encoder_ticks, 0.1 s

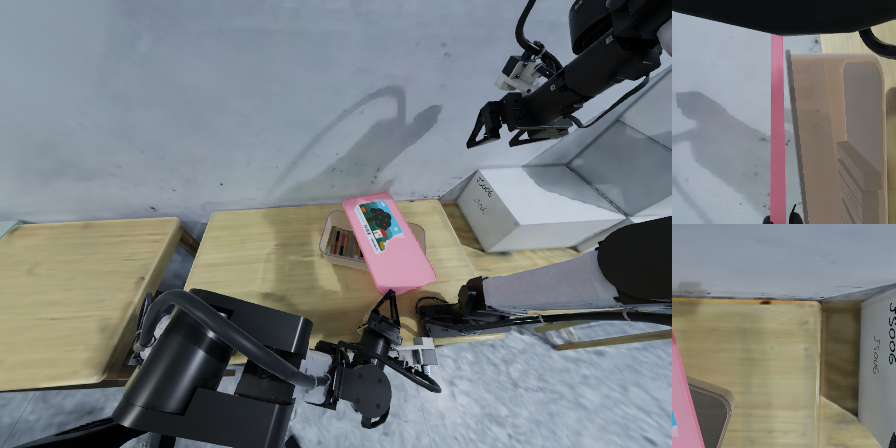R joints -13 78 98 -86 -7 -12, 273 -349 297, 43 3 -90, 3 -100 -2, 92. L joints -106 132 50 78 -75 94, 45 -130 81, 86 -51 0, 6 10 -99, 5. Camera -82 0 531, 59 -5 -81, -7 -100 0
1904,2939,3164,1074,1971,1909,92,843,3548,2622,2938,1198,3121,5

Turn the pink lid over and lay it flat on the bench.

1904,2939,3164,1074,1971,1909,92,826,3331,2457,2920,1209,3159,0
